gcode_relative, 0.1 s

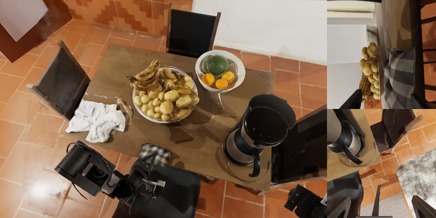R 277 -355 313, 47 0 -88, 0 -100 -1, 92. L 181 109 45, 99 -9 -15, -15 0 -99, 65. Camera 21 -54 934, 38 26 -89, 57 -82 0

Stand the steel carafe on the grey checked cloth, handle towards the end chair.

T2 G91 G1 X-0.3 Y0.6 Z1.0 A0.1 B0.3 C0.0 S64.2
